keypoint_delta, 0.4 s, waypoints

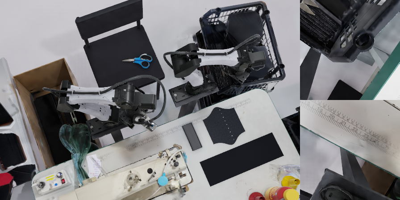R -58 1521 363, 11 97 -23, -63 -11 -76, 60. L 394 1612 597, 12 99 2, 79 -9 -61, 52. Camera 2189, 0 96 29, 100 0 0

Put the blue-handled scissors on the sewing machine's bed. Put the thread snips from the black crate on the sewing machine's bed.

R524571602479504505491501507 L506593594486507568448494456
